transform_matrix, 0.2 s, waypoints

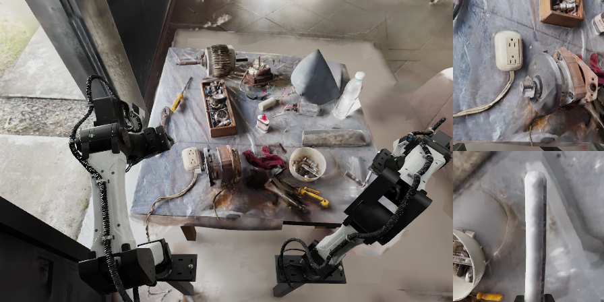R 281 -448 122, 43 12 -90, -51 -79 -35, 13. L 267 224 265, 52 -30 -80, 14 -89 43, 82. Camera -154 20 884, 55 1 -83, 1 -100 -1
right matrix: 0.747 -0.510 0.426 0.281 -0.605 -0.787 0.119 -0.448 0.275 -0.347 -0.897 0.122; gripper: 0.013
left matrix: 0.845 0.144 0.515 0.267 0.337 -0.891 -0.304 0.224 0.415 0.431 -0.801 0.265; gripper: 0.082

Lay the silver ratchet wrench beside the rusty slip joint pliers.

right matrix: 0.705 -0.445 0.552 0.289 -0.650 -0.718 0.251 -0.398 0.284 -0.536 -0.795 0.163; gripper: 0.000
left matrix: 0.817 0.132 0.561 0.269 0.416 -0.809 -0.415 0.206 0.399 0.573 -0.716 0.276; gripper: 0.075
